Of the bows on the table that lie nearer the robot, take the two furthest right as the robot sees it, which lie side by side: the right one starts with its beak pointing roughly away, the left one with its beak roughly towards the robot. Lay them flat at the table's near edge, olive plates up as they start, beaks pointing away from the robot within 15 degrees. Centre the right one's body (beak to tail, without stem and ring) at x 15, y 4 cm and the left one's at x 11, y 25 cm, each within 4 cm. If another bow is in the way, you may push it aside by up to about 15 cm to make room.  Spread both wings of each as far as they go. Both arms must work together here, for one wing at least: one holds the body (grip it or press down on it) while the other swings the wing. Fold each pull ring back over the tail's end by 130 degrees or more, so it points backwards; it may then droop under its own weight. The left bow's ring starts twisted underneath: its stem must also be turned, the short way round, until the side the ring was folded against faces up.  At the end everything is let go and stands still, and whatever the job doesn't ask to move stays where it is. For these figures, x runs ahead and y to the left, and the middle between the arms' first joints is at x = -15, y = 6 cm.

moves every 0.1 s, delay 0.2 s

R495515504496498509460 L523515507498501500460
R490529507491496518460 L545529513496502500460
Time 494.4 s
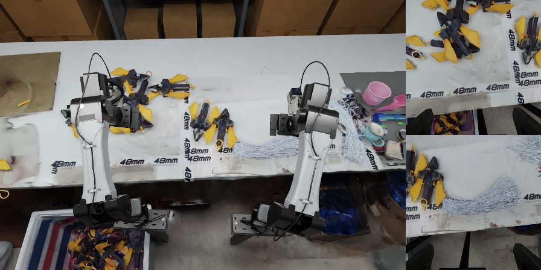C561 R572670353503588547600499495092 L434669360502587549600500495092

R484540511488493525460 L560539517495501500474
R480542512488491529460 L559540517495497501491
R477539511490490531460 L557542519494495502500
R476536512491490532478 L556544519494494502500
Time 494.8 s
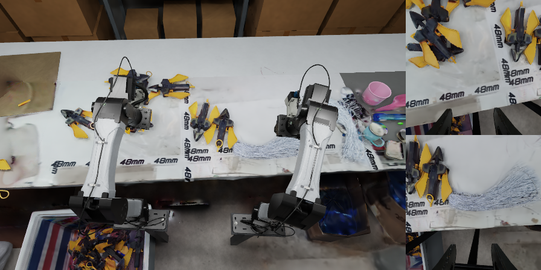C561 R570680355488592536599514496032 L451678364507589545599500485047

R475535512491490532500 L556544520495494502500
R475535512492491532500 L557543520495495502500
R476534512492492532500 L558542520495496502500
R478533513492492532500 L559541521495496502500
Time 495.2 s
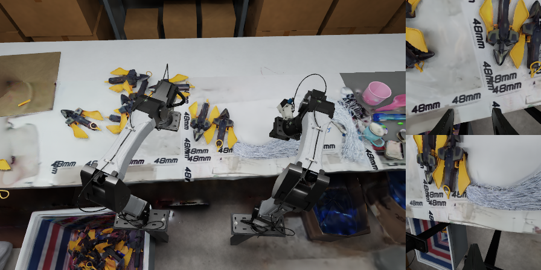C561 R565695359458588520590544498000 L473693370507592538599500483045

R479532514493493533500 L562536524498497500500
R480532515493493533500 L565530528500498499500
R485518512499496523500 L566529527500498499500
R492503511505498513500 L568530528500499499500
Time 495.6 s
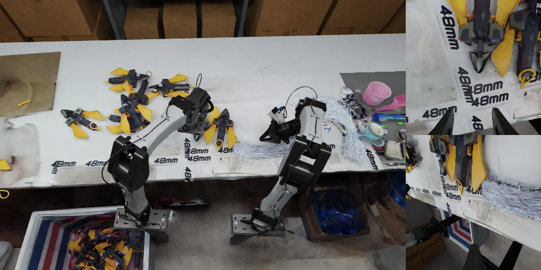C561 R560708361434575506575566495000 L491709373503596528598502481045

R497490509509500506500 L568532528500499499500
R498490508507500504500 L568533527499500499500
R499491507506501503500 L545520518
R500492506505501503500 L524506510
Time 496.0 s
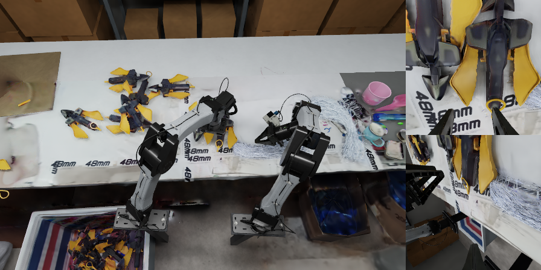C561 R556714363422562499562578493000 L516725381503597523598502479045

R500493505504501502500 L510492507503498497500
R501494504503501501500 L508488508504498497500
R501495503 L506491506503498497500
R501496502 L506491506503499497500
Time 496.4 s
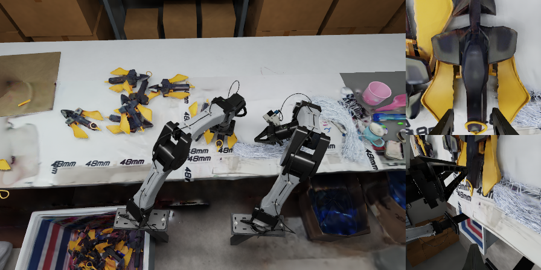C561 R556713364420560501560580496000 L523730383502598521598503479045

R501498501 L505493505502499498500
L504495504
L502498502
L500503499
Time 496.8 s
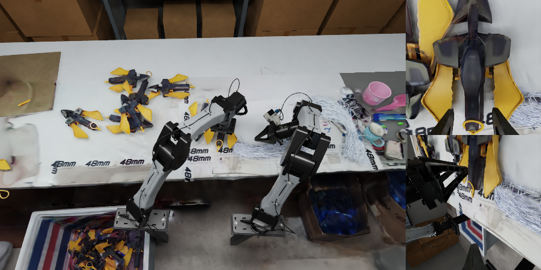C561 R556713364420560502559580496000 L525728384504597523598501480045

L499503499
L499503499
L499503499
L499503499
L499503499
L499503499
L500503499
L499503499
L499502499
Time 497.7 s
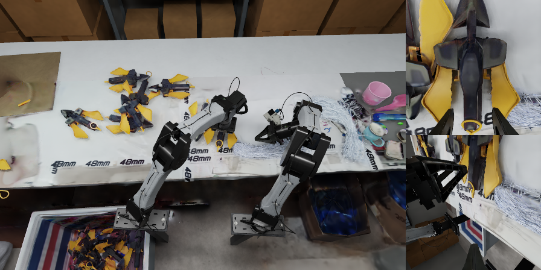C561 R556712364420560503560580497000 L525727385505597524598500480045

hold
hold
L498507496
L497514493
L497517495
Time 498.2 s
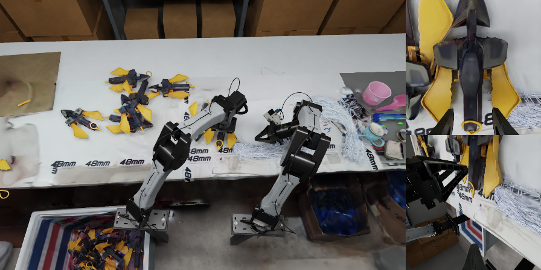C561 R556712364420560503560580497000 L525728385505597524598500480045

L499512500
L502509505
L501513504
L499518502
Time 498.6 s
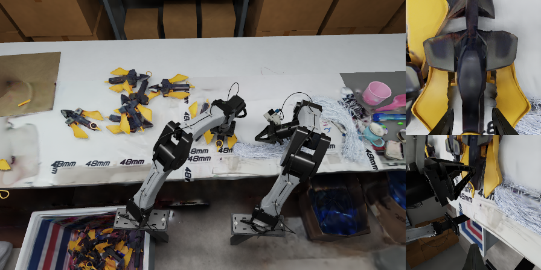C561 R556712364420560503560580496000 L525733384504597523598500480045

L497516500
L496513500
L497511501
L497512502
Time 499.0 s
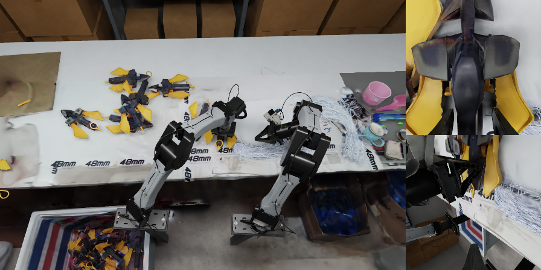C561 R556712364420560503560580496000 L526737385505597524598500480045

L496514502
L495515502
L495512501
L496509500
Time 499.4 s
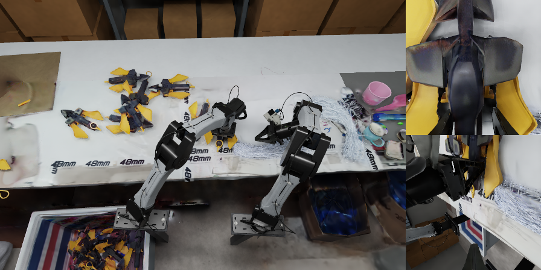C561 R556712364420560503560580496000 L526739386505597524598500480045

L496506500
L496505501
L496505501
L496505500
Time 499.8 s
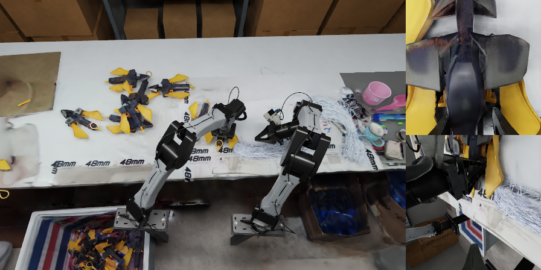C561 R556712364420560502560580496000 L526740386505597524598500480045

L497504500
L498502500
hold
L499500501500499500460
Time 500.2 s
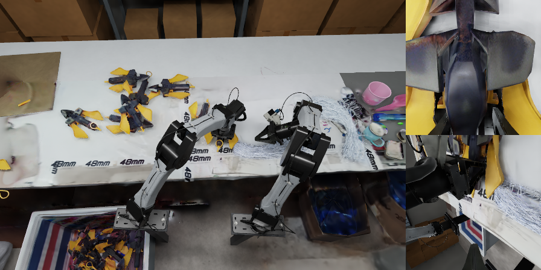C561 R556712364420560502560580496000 L526741385504597523598500480045

L499500501500499500460
L499500500500499500469
L499500500500499500469
L499500500500499500469
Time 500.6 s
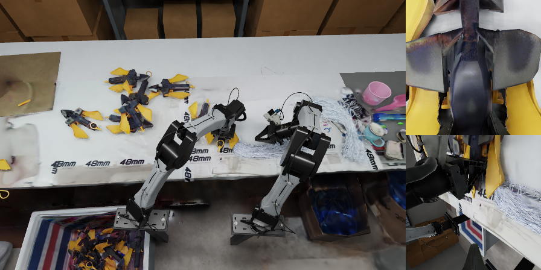C561 R556712364420560502560580496000 L526742385504597523598501480033

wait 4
L505486498
L510473496
L512472499
L513467494504500497490
L511465481504500497490
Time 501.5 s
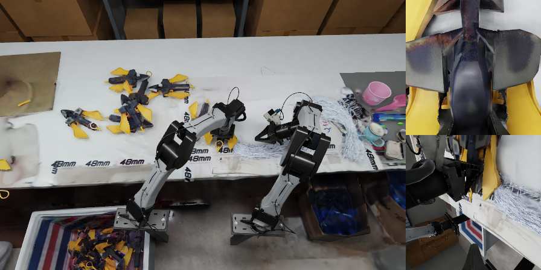C561 R556712364420560502560580496000 L524740384501598520598503481033

L509463474504501497490
L502460468505499497490
L494461467506496496490
L490465468507495496490
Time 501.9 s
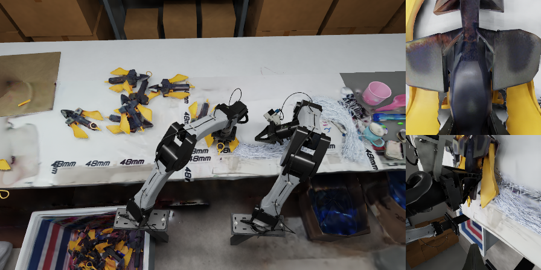C561 R556712364420560502560580496000 L525737378500598518598504481033

R490503501 L487471467506494496490
R479506501 L486475466506493496490
R471509500 L485477467506493496490
R461510496496500503500 L485481468506493496490
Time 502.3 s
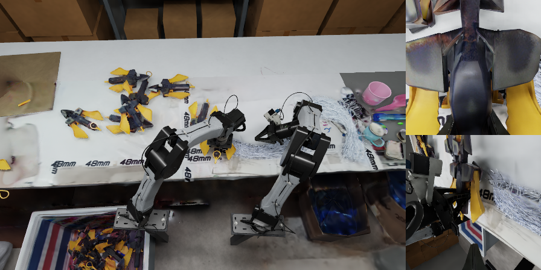C561 R556713365421561504561579497000 L519733366499598519599504486033

R459511496495501504500 L485485468506493496490
R463510495494501504500 L487488472506494497490
R462509495494502505500 L493498482505496497490
R463510495495502504500 L498506493506498496490
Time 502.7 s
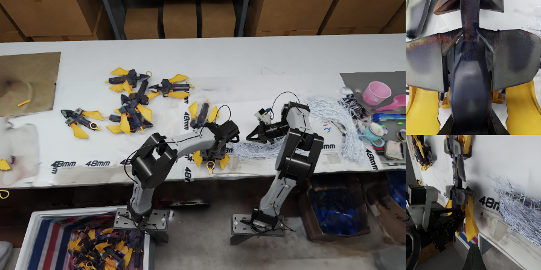C561 R547716366422563504563578501000 L511734354497598519600504493033

R464509493494502505500 L499510497505499497490
R474506492493502505500 L500501497504500498490
R478506493493502504500 L503495500504500498490
R479506494495502504500 L506493502505501498490
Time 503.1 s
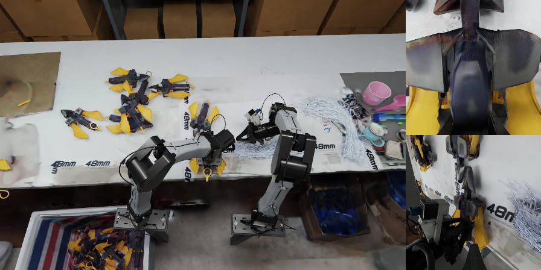C561 R537719367422563504563578501000 L508740350498598520600503497033

R478506493495501504500 L505494502504501498490
R480505491495501504500 L505495501504501499490
R483505492496500503500 L504496500503501499490
R484505492496500503500 L504498500503501499490
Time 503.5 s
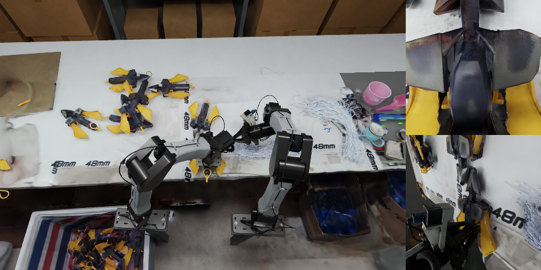C561 R533720368422562505562578499000 L508741350499598521600502497033

R484505492496500503500 L503499499503502499490
R484506492496500503500 L503500498
R486505492496499503500 L502499497
R489504491496499503500 L502499497
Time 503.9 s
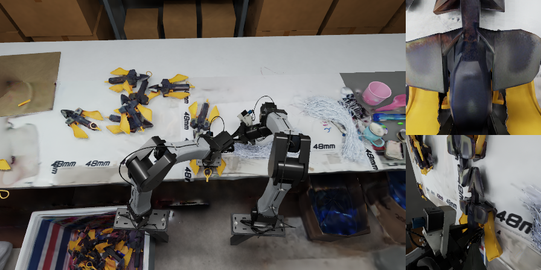C561 R530721368422562505562578498000 L508742351500597523600501497033

R491504492497499503500 L502499497
R492504492497499503500 L502499497
R492504492497499503500 L502499497
R492504492497499503500 L502499497
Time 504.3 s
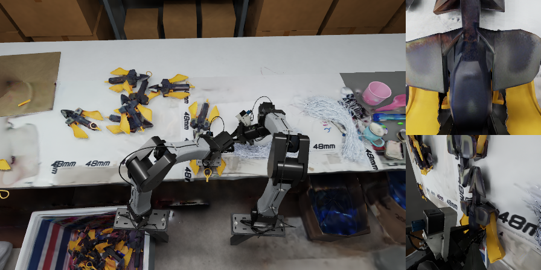C561 R528721368422562505562578497000 L508742351500597523600501497033

R494502494498499503500 L502499497
R496501497 L502499497
R498501498 L502499497
L502499497
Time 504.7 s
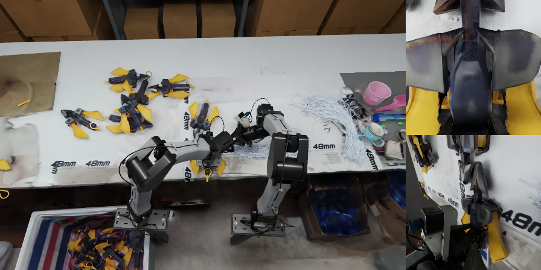C561 R527722367421561503561579496000 L508742351500597523600501497033

L502499497
L502499497
L502499497
R491513500 L502499497
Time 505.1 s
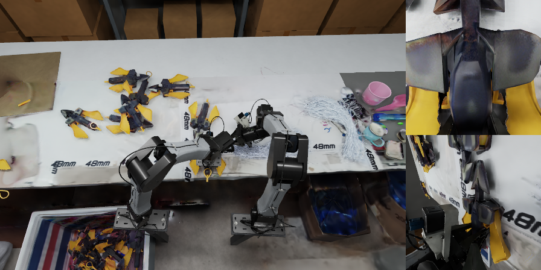C561 R526722366420560502560580496000 L508742351500597523600501497033

R483525501 L502499497
R478531497497499500500 L502499497
R479531496494500500500 L502499497
R487526496492501500500 L502499497
R491524495492502499500 L502499497
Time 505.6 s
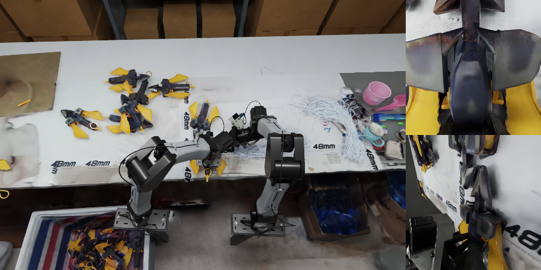C561 R520727368420560505560580503000 L508742351500597523600501497033

R493523496494502499500 L502499497
R494520496494501499500 L502499497
R498520494494501499500 L502499497
R502520495495501499500 L502499497
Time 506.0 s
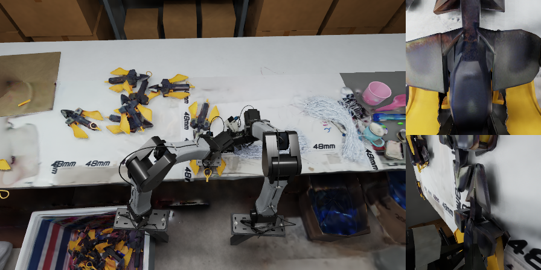C561 R516732367420559503560580501000 L508742351500597523600501497033

R503519494495501499500 L502499497
R504520494495501499500 L502499497
R505523494495501498500 L502499497
R506525493495501497500 L502499497
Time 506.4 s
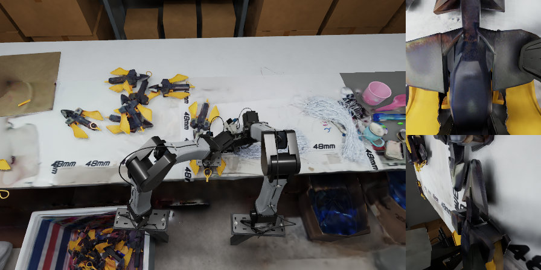C561 R515734367419558503558581501000 L508742351500597523600501497033

R507528492494501495500 L502499497
R508528492494502494500 L502499497
R509528492493502493500 L502499497
R510527492493502492500 L502499497
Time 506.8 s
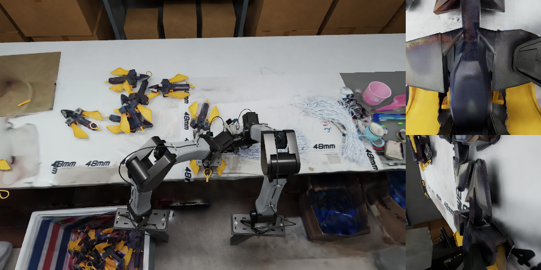C561 R515734366416555504555584503000 L508742351500597523600501497033

R510528492493502492500 L502499497
R510527492493502492500 L502499497
R510527492493502492500 L502499497
R510528492493502492500 L502499497
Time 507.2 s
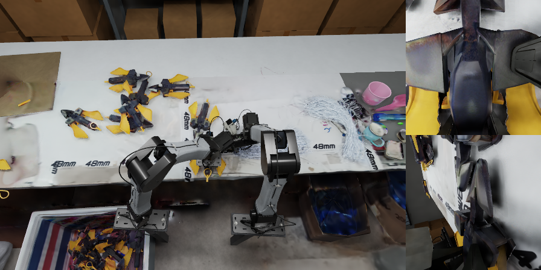C561 R514734366416554504554584503000 L508742351500597523600501497033

R510528492493502492500 L502499497
R510527492493502491500 L502499497
R510527492492502491500 L502499497501502500540
R510527493492502491500 L502499497501502500540
R510527493493502491500 L502498497501502500540
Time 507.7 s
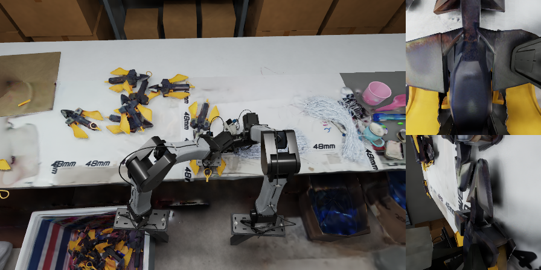C561 R514734366415553504553584503000 L508742351500597523600501497037

R510527493493502491500 L504496499501501500523
R510527493493502491500 L504496499501501500516
R510528492493502491500 L503496500501501500506
R510528493493502491500 L503496501
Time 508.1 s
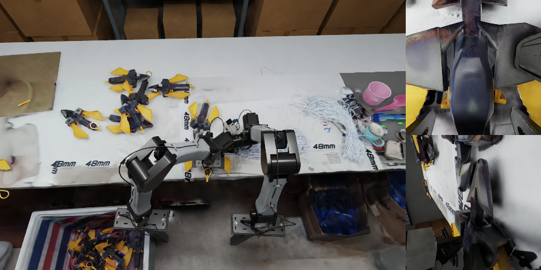C561 R514734366415553504553585503000 L508742350499597523600501497088

R510527493493502491500 L503496501
R510527493493501491500 L503496501
R510527493493501491500 L503496501
R510527494494501491500 L503496501
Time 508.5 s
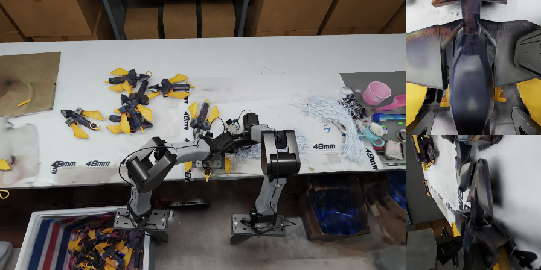C561 R514734366415553504553585503000 L508742350499597523600502497090

R510527494494501490500 L503496501
R510527494495501490500 L503496501
R510527494495501490500 L503496501
R510527494494501490500 L503496501
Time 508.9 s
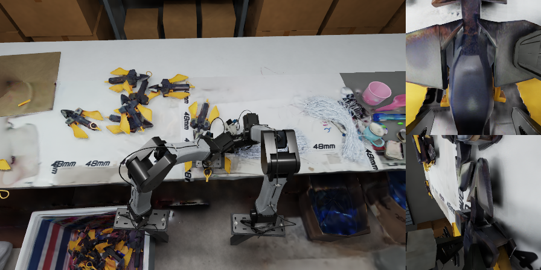C561 R514734366415552504552585502000 L508742350499597523600502497090

R510527494494501490500 L503496501
R510527494495501490500 L503496501
R510527494495501490500 L503496501501501499463
R510527494494501489500 L503496501501501499463
R510527493494501489500 L503496501501501499482
R510527494495501490500 L502496502
R510527494495501490500 L502496502
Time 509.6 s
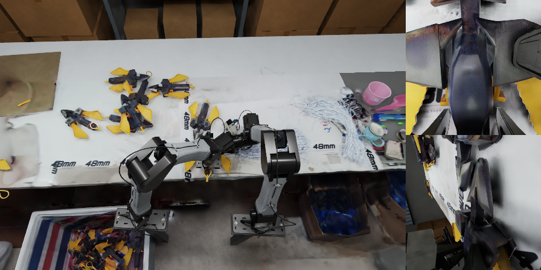C561 R514734366415552504552585502000 L508742350499597523600502497054

R510527494494501489500 L502497502
R510527493494501489500 L502485493
R510527494495501489500 L502474483500500499500
R510527494495501490500 L503468479493499499500
R510527494495501490500 L505468483486497497500
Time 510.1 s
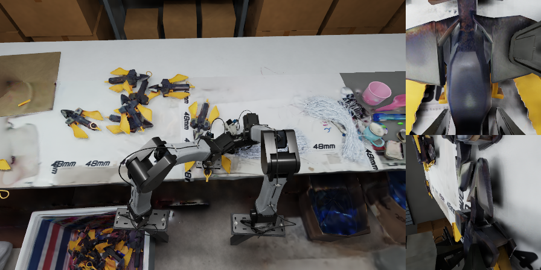C561 R514734366415552504552585502000 L509742349499597523600502496054

R510527494494501489500 L508471487481496495500
R510527493494501489500 L510474484478496494500
R510527494495501489500 L507478484475495494500
R510527494495501489500 L507482483474496495500
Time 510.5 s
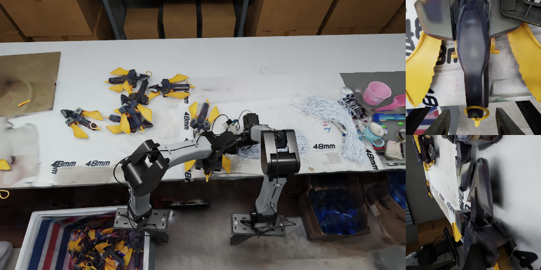C561 R514734366415552504552585502000 L507731340495599509600505493054

R510527494495501489500 L508491489481497495500
R510527494495501489500 L509497495488498495500
R510527494495501489500 L507501498493498497500
R510527494494501489500 L504502500495498498500
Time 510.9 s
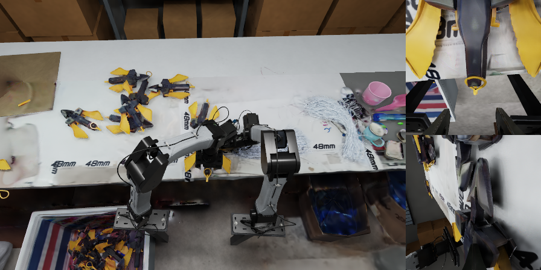C561 R514734366415552504552585502000 L508724336497599489600503495054

R510527494494501489500 L502502501496498499500
R510527494495501489500 L502502502496498499500
R510527494495501489500 L501502502497498499500
R510527494495501490500
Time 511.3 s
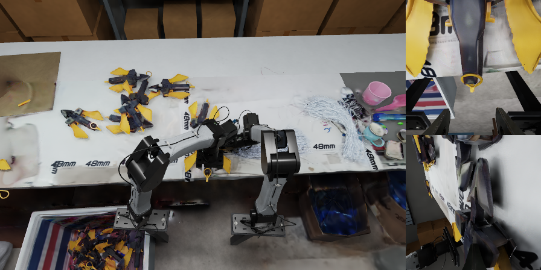C561 R514734366415552504552585502000 L508724335498599486600501495054

R510527494495501489500
R510527494494501489500
R510527494494501489500
R510527494495501489500
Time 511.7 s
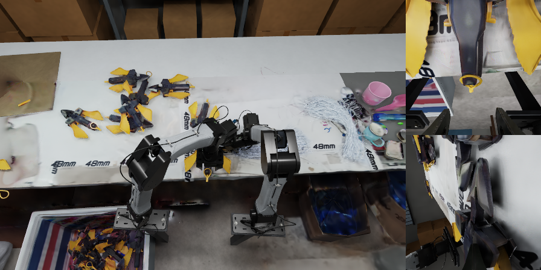C561 R514734366415552504552585502000 L509725336499599483600501497054

R510527494495501490500
R510527494495501490500 L496507506500499496500
R510527494494501489500 L492514511500498492500
R510527493494501489500 L490514507500498494500
R510527494495501489500 L491515494
R510527494495501489500 L499513488
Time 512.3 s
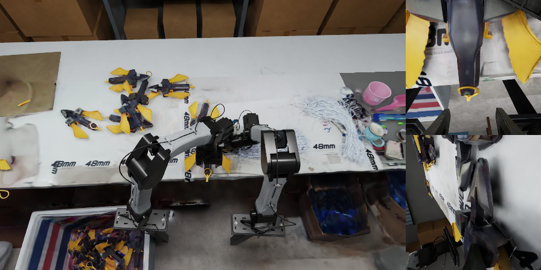C561 R514734366415552504552585502000 L508728340504599484600496500054

R510527494495501490500 L499511487
R510527494494501489500 L497506488
R510527494494501489500 L498502490
R510527494495501489500 L499505490
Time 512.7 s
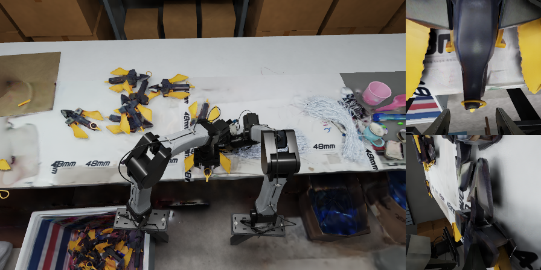C561 R514734366415552504552585502000 L507732340506598483600494500054

R510527494495501489500 L499508490
R510527494495501490500 L498510488
R510527494495501489500 L498511488
R510527494494501489500 L498508488
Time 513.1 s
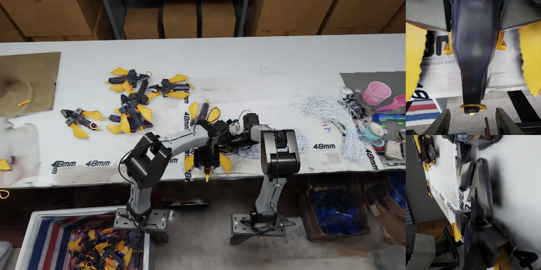C561 R514734366415552504552585502000 L508733340507598484600493500054

R510527494494501489500 L498509488
R510527494495501490500 L498510488
R510527494495501489500 L498511487
R510527494495501489500 L498509487
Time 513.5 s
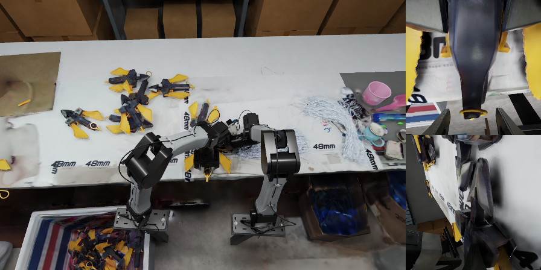C561 R514734366415552504552585502000 L508735340507599485600493500054

R510527494494501489500 L498508488
R510527494494501489500 L498507489
R510527494495501489500 L497507489
R510527494495501490500 L497507489498500502500
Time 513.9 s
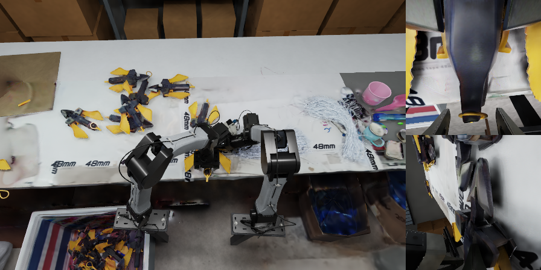C561 R514734366415552504552585502000 L508736339507599485600492500054

R510527494495501490500 L497507489498500502500
R510527494494501489500 L498505491
R510527493494501489500 L499502495
R510527494495501489500 L500500498
R510527494495501489500
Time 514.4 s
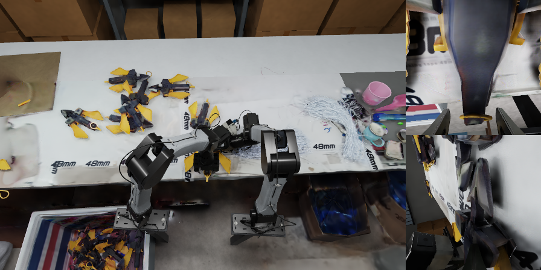C561 R514734366415552504552585502000 L507738337506598483600494500054

R510527494495501489500
R510527494495501489500 L502500500500501498500
R510527494494501489500 L503500500500501497500
R510527494494501489500 L502499500
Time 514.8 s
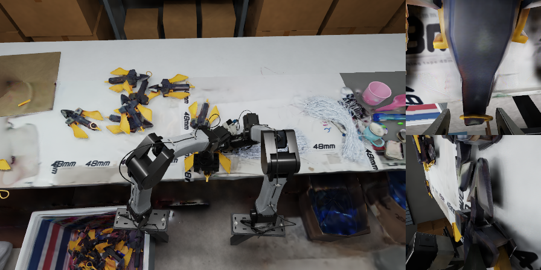C561 R514734366415552504552585502000 L507738337506598483600494500054

R510527494495501489500 L501498500
R510527494495501489500 L500498501
R510527494495501489500 L500498501
R510527494495501489500 L500498501
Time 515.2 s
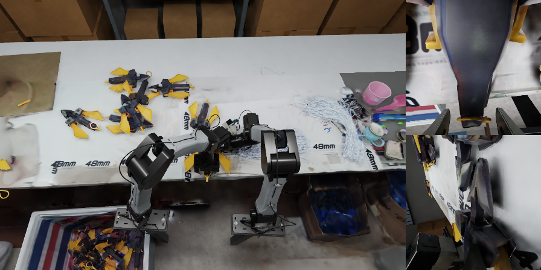C561 R514734366415552504552585502000 L508738336507598482600493500054

R510527494495501489500 L500497501
R510527494494501489500 L500497501
R510527494494501489500 L500498501
R510527494495501489500 L500498501
R510527494495501489500 L500498501
R510527494495501489500 L500497501
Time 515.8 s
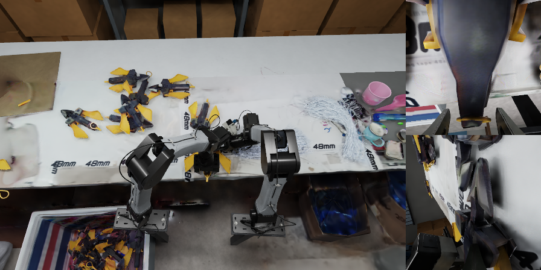C561 R514734366415552504552585502000 L508738336507598482600492499054

R510527494495501489500 L500498501
R510527494494501489500
R510527494494501489500
R510527494495501489500
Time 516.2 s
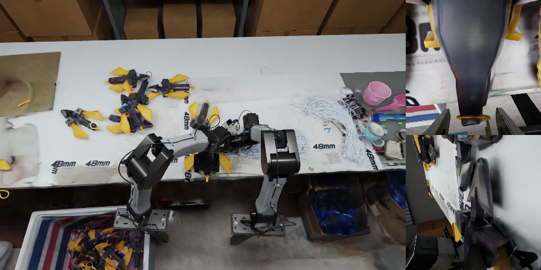C561 R514734366415552504552585502000 L508738336508598483600492499054

R510527494495501489500 L500500500500499500495
R510527494495501489500 L500500500500499500495
R510527494495501489500 L500500500500500500495
R510527494494501489500 L500500500500499500495
R510527494494501489500 L500500500500499500495
